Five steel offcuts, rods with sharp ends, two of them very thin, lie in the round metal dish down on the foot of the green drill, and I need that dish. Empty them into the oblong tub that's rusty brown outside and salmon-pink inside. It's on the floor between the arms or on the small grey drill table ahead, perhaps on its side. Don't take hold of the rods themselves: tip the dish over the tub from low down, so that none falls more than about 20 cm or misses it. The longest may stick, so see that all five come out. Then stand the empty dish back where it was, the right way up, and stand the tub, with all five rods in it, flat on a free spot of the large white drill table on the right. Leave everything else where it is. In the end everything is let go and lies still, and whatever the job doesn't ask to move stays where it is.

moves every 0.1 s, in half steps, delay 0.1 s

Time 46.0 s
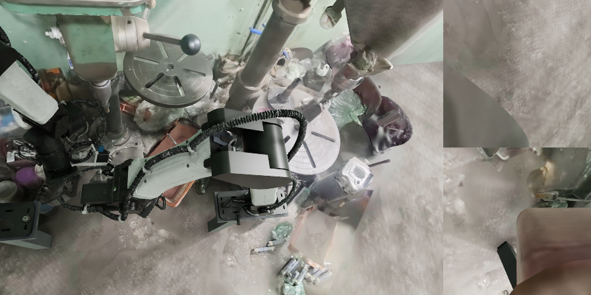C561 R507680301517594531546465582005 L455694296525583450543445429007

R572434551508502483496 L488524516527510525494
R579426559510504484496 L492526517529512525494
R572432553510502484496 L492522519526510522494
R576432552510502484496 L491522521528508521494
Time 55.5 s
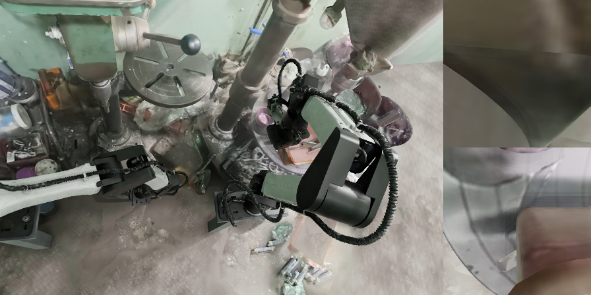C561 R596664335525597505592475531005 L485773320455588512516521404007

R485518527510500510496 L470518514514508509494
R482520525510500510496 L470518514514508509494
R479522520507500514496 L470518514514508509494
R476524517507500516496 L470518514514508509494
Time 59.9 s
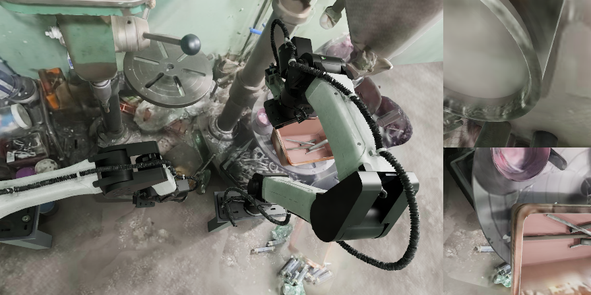C561 R584638340533593516588464531039 L493749317460588527507532406034

R504492458486510499500 L556460533523506479500
R500494465487506501500 L539462527520504484500
R497494470489504502500 L541460526520504486500
R496494472491502504500 L549458528520504486500
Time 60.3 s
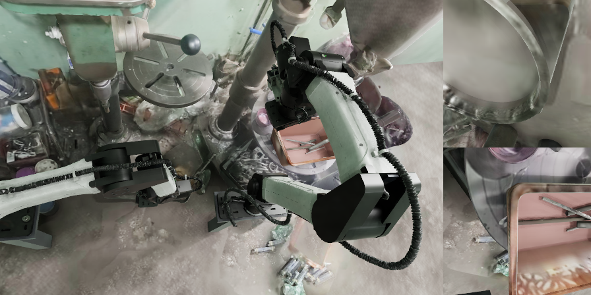C561 R585636337536592513588462529039 L495746317465588531508536407034

R494494474491502504500 L551460528518504486500
R494494474491502504500 L547462529518504486500
R494494474491502504500 L545464529518504486500
R494494474491500504500 L545464529518504486500
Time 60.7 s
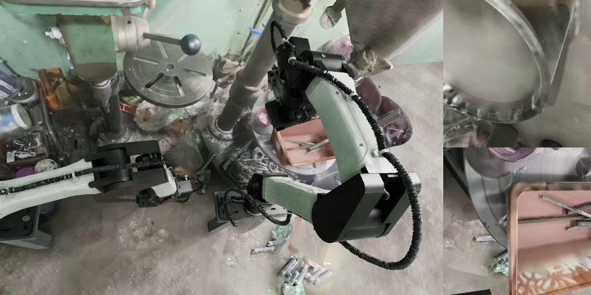C561 R585636337536592513588462528039 L496746318466588532508537407034

R493494476491500504500 L543464528515504487500
R493494476491500504500 L541464526515504487500
R493494476491500504500 L541464526515504487500
R493494476491500504500 L541464526515504489500
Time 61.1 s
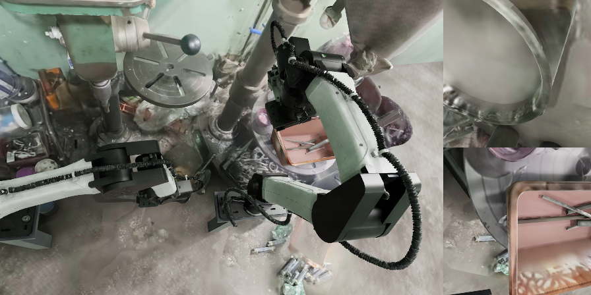C561 R585636337536592513588462528039 L496746318466588532508537407034

R493494476491500504500 L543466526515504489500
R495496478493500505500 L543466526515504489500
R496498481493500505500 L541466526515504489500
R495500487495500503500 L543466526515504489500
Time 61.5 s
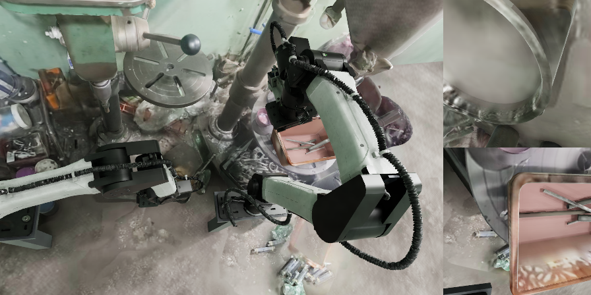C561 R585636335537592510588462529039 L496746318466588532508537407034

R494500490 L541466526515504489500
R494500492 L543466526515504489500
R495500493 L543466526515504489500
R495500495 L543466526515504489500
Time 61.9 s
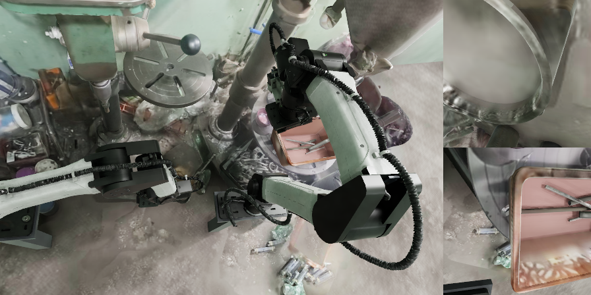C561 R585636335537593509588462530039 L496746318466588532508537407034

R495500495 L541466526515504489500
R495500495 L543466526515504489500
R495500495 L540468523513502489500
R495500495 L536472521513502489500
R497500495 L534474520512502491500
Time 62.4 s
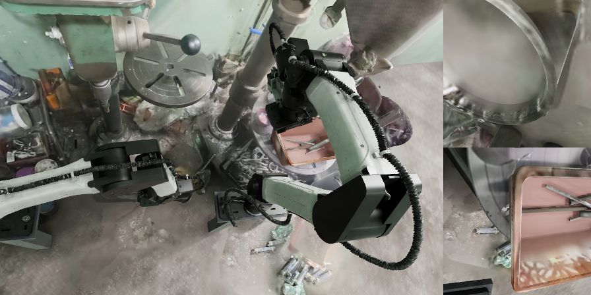C561 R585636334537593509588462530039 L497744319467588534508538408034

R497500497 L532476520512502491500
R497500497 L533476518510502490500
R496500499 L533476518510502490500
R496500499 L533476518510502490500
R496502499 L533476518510502490500
R496502499 L533476518510502490500
R496502499 L533476518510502490500
